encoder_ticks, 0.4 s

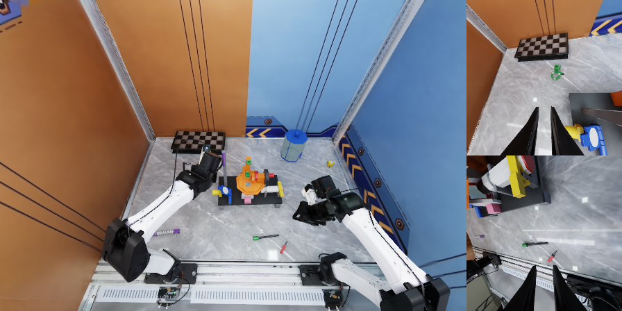R joints 16 59 51 -66 -19 27, 175 -197 148, 17 38 -91, -10 -91 -40, 24. L joints -32 81 66 -35 -32 -16, 363 191 213, 75 17 -64, 5 -98 -20, 18. Camera -131 52 897, 64 1 -77, 1 -100 -1
2233,2714,2629,1293,1827,2354,24,1686,2965,2799,1655,1685,1862,18

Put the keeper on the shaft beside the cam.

2373,2872,2584,1302,1883,2758,23,1690,2973,2811,1654,1687,1876,17
